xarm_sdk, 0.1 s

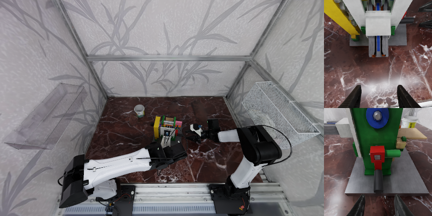R 318 -116 66, 16 93 -34, 99 -17 0, 44. L 173 41 156, 49 -9 -87, -18 -98 0, 53. Camera -51 61 800, 64 -1 -77, -1 -100 0
right.set_servo_cartesian([317.6, -116.3, 66.2, 179.5, -70.3, 80.6])
right.set_gripper_position(396)
left.set_servo_cartesian([172.9, 40.8, 155.9, -179.9, -29.7, -10.3])
left.set_gripper_position(480)

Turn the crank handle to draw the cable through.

right.set_servo_cartesian([318.9, -104.9, 62.4, 180.4, -70.2, 79.7])
right.set_gripper_position(305)
left.set_servo_cartesian([172.9, 40.9, 156.2, -180.0, -29.8, -10.2])
left.set_gripper_position(488)
